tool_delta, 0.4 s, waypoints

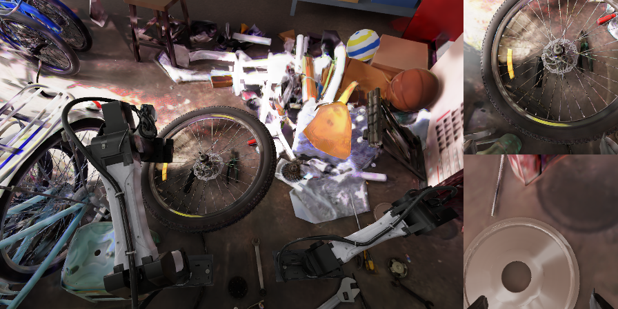R 700 1023 324, 54 78 32, 46 4 -88, 71. L -227 580 394, 5 82 57, 100 0 -9, 89. Camera 1089, -1 84 54, 100 1 0

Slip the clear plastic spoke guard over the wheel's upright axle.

R491513533499500500501 L500500500500500500501
